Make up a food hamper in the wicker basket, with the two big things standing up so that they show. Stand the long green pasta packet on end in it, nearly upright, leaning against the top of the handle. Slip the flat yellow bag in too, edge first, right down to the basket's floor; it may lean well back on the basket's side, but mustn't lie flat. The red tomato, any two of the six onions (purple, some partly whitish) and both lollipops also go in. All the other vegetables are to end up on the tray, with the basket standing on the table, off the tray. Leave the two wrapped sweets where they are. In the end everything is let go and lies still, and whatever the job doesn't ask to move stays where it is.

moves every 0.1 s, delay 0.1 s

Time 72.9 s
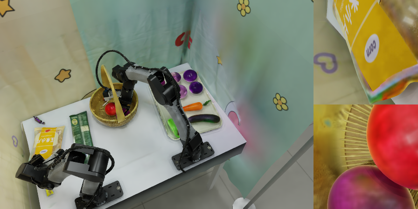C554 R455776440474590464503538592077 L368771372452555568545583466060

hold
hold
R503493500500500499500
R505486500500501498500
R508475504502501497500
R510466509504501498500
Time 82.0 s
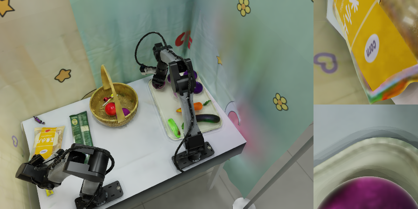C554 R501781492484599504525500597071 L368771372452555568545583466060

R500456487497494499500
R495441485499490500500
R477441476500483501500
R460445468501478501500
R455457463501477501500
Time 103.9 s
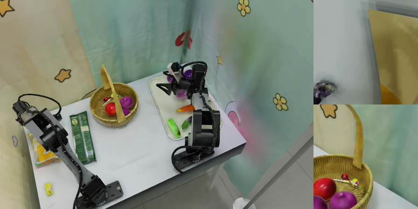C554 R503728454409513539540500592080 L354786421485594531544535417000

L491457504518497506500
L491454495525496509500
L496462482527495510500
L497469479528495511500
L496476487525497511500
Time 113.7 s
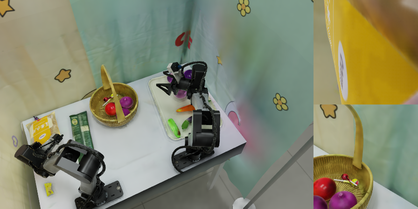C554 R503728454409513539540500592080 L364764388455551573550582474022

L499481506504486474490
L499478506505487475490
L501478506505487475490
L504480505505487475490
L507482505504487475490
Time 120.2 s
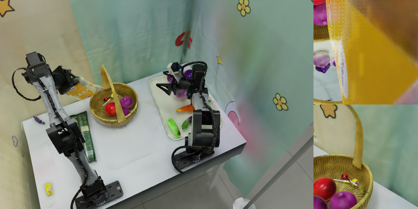C554 R503728454409513539540500592080 L415711439543569558451464580021

L514524523485496492490
L511526521486494495490
L511526522487494497490
L512532526488493499490
L513540529487493499490
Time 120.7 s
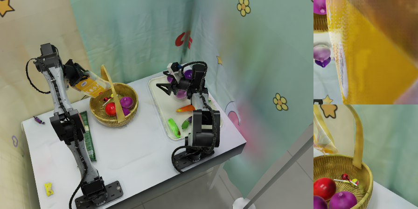C554 R503728454409513539540500592080 L423717450549571550449477583021

L508535520489494500490
L503537520490493501490
L500536520491493503490
L498530517493494503490
L496533515492494504490
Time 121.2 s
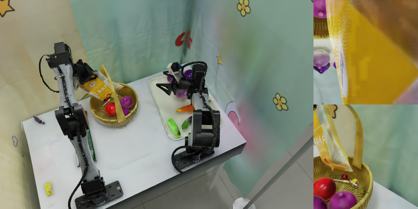C554 R503728454409513539540500592080 L429727457550575544447487584021

L498531513493495504490
L499529511494495505490
L500529509494495505490
L499528506493495505490
L499527503492496505490
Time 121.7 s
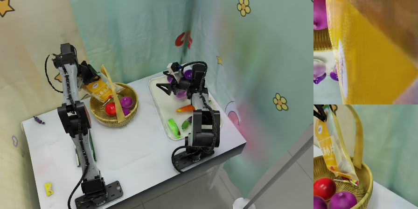C554 R503728454409513539540500592080 L431734461547578541446488583021

L499526502492496505490
L498527502491496504490
L498526501491496504490
L497524503492497504490
L497519505493497504490
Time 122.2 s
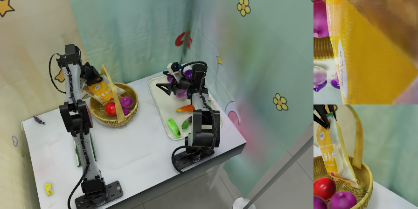C554 R503728454409513539540500592080 L432738462545581538446491584021

L497515507493497504490
L498515505493497504490
L498516500492497503490
L497517495491497503490
L496516494492497503490
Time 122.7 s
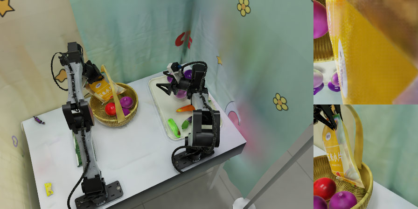C554 R503728454409513539540500592080 L433739466544582538447490584021

L495515495493497503490
L496515496493497503490
L496515496493497503490
L496514497494497502490
L497510498496498501490
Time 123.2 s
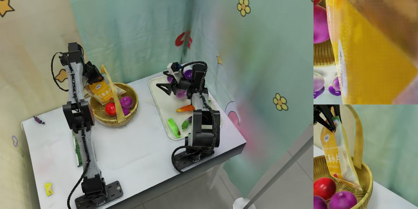C554 R503728454409513539540500592080 L433740465542583536446492584021

L497510498496498501490
L497509498496498501490
L498509498497499501490
L498508498
L499507498
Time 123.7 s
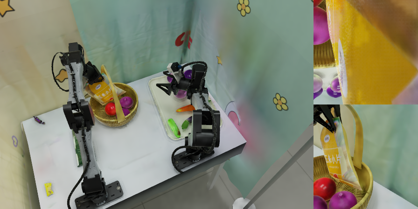C554 R503728454409513539540500592080 L432741465541584535445492583021

L499505498
L499505497
L499505497498500500528
L499505497498500500528
L499505497498500501522
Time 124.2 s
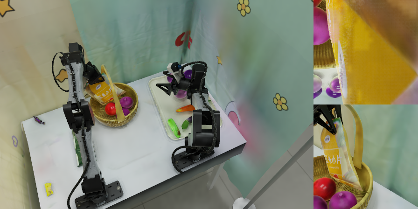C554 R503728454409513539540500592080 L432742465541584535444493583036

hold
L500497500
L501497500
L501496500
L501496500
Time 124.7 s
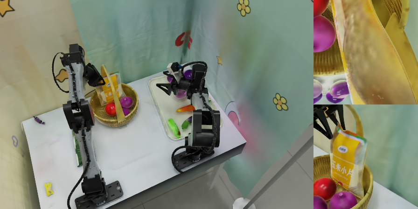C554 R503728454409513539540500592080 L432743465540585534444494583047

L496484494502502500500
L490472487504503500500
L483460480509508502500
L476459474512512504500
L477467470513518506500
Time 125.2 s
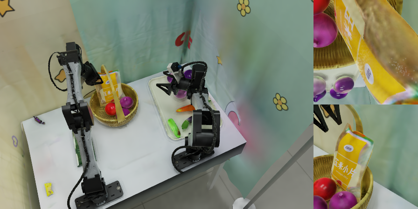C554 R503728454409513539540500592080 L429738462540585535447490584047

L484474469514523508500
L492489470512527509500
L495501474510528509500
L494507477509529509500
L491507478509528510500
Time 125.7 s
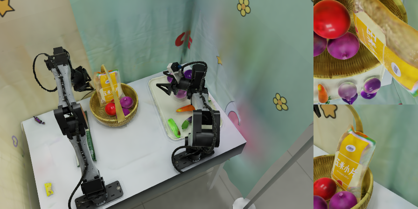C554 R503728454409513539540500592080 L422736449542586531471480594047

L490506478510528510500
L490505477510528511500
L489505477510529511500
L487507478509529512500
L487509478508528512500
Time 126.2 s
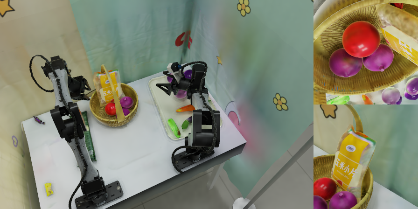C554 R503728454409513539540500592080 L419743440543588521505475597047

L486510476507528512500
L486509476507528512500
L484508477508528512500
L484508478508528512500
L484508479508529512500
